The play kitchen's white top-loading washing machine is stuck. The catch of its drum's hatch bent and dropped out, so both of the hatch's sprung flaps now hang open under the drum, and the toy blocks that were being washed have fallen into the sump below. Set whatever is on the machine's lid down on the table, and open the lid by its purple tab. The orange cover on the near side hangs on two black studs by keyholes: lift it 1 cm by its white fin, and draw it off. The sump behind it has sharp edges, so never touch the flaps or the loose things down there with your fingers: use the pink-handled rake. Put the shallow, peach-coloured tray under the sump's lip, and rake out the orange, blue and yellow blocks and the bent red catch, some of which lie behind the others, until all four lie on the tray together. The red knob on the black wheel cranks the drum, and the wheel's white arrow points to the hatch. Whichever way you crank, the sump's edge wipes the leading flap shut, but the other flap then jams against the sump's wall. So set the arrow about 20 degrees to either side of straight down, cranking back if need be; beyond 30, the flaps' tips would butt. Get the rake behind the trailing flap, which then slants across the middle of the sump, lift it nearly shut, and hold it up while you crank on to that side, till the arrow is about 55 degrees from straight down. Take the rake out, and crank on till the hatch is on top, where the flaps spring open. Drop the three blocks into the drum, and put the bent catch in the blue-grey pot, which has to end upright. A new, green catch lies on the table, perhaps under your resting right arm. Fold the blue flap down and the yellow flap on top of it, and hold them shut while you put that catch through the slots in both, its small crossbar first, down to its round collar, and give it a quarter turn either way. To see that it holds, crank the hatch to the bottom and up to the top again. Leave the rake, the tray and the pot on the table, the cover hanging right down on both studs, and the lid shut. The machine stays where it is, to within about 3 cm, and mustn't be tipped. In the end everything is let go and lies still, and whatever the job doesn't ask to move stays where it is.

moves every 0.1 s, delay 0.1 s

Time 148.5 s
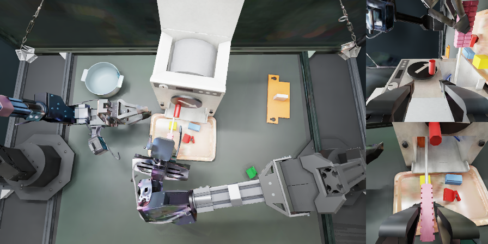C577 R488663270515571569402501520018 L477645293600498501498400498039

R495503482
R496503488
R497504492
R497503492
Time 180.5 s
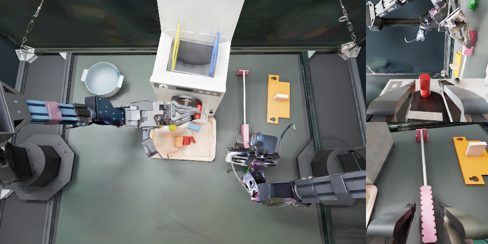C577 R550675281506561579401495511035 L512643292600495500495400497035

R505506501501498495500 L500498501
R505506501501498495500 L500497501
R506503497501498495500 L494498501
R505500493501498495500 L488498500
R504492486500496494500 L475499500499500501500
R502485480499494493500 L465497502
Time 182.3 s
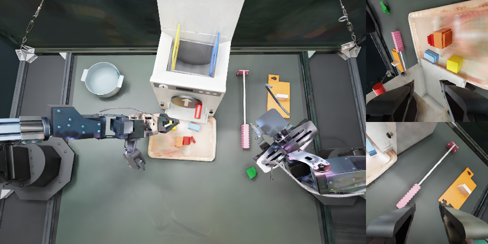C577 R557644280490586551432531434035 L492658289566572520575437480040

R497479511498470492500 L497513497513492533500
R497478512499470492500 L496513497514491534500
R496479513501470492500 L496511497514491531500
R495480514502470492500 L497509499514491529500
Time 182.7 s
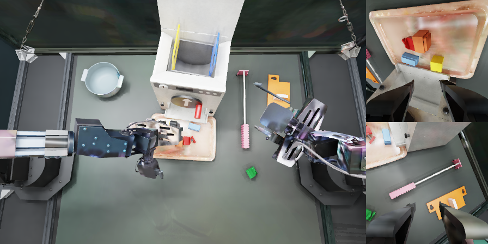C577 R558635285481588543464535414035 L489663288530588537595475482040

R495481515504469493500 L498506500512493522500
R495481515505469493500 L499503500509495515500
R495481516506470493500 L501498501505497507500
R494482517507470493500 L502497501502499503500
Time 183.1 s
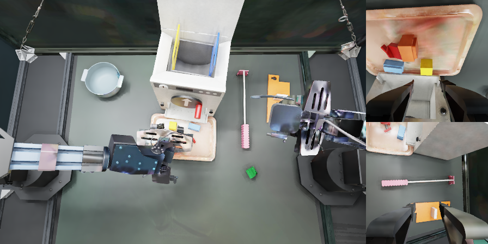C577 R559627290473588540503542409035 L488666288507587548599498488040

R493482519509470493500 L502496502
R493483520510470492500 L502496501
R492484521510470492500 L502496502
R492484522511470492500 L503496501
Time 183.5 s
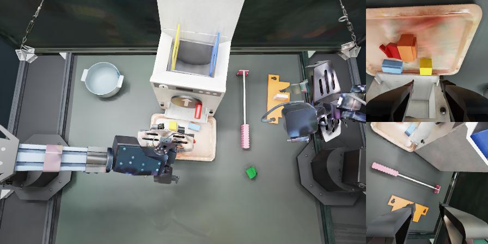C577 R559620297466586539540550424035 L488666288507587548599499489040

R492485523512471492500 L503496501
R492486523513471491500 L502496501
R492488523512473491500 L502496501
R491491522511475492500 L502496501
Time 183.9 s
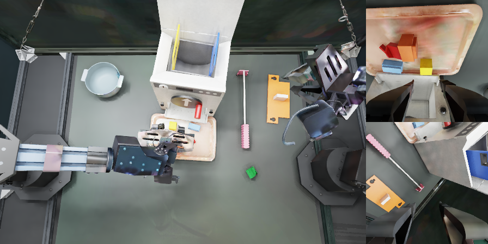C577 R559613304461583539569555453035 L488666288507587548599499489040

R491495518508481494500 L502496501
R491498514506487496500 L502496501
R491501508503493497500 L502496501
R491503505501496498500 L502496501
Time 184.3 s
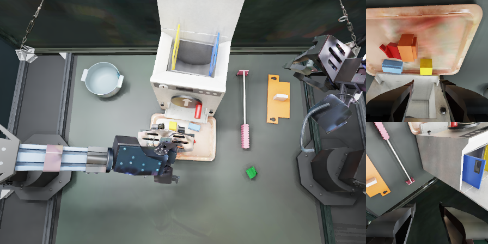C577 R558610309458581540578555471035 L488666288507587548599499489040

R492505504 L502496501
R493505504 L502496501
R492505504 L502496501
R493505504 L502496501
